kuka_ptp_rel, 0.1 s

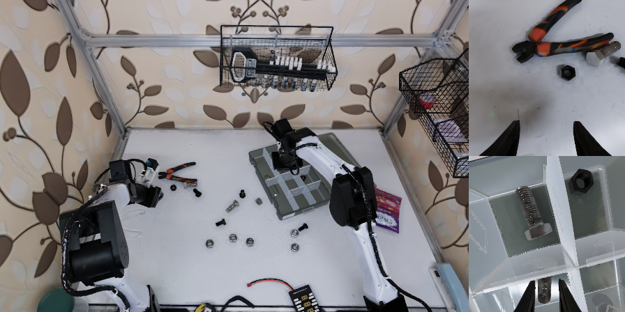R joints 23 143 128 -59 8 17, 510 -106 37, 30 -1 -95, 9 -99 4, 23. L joints 16 97 55 -21 19 32, 384 361 55, 52 -19 -83, -35 -94 0, 54. Camera -121 64 881, 63 2 -78, 1 -100 -1

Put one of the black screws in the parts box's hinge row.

R: PTP_REL {A1 0.08, A2 0.12, A3 3.23, A4 -3.48, A5 0.01, A6 0.07}
R: GRIP(22.3)
L: GRIP(54.1)
